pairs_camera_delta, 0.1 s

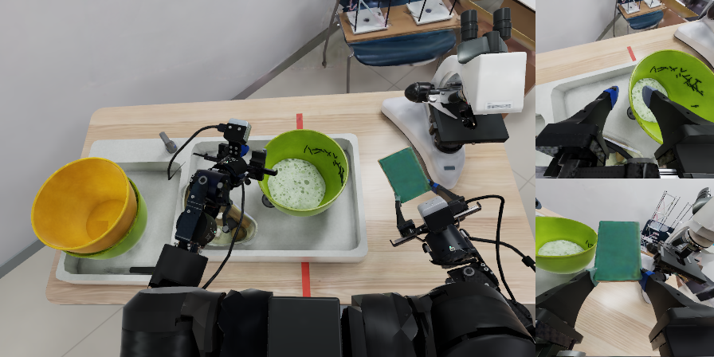R 287 22 694, -24 -75 61, 87 -45 -21, 55. L -28 -63 800, 39 -40 83, 92 24 -32, 38. Camera 864, -9 -43 -90

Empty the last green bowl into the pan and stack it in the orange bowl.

R: position x=+0 y=+0 z=+0 rotation rx=+0.0 ry=+0.0 rz=-0.1 grip=-42 | L: position x=+6 y=-4 z=+1 rotation rx=+0.4 ry=+0.0 rz=+0.4 grip=+1
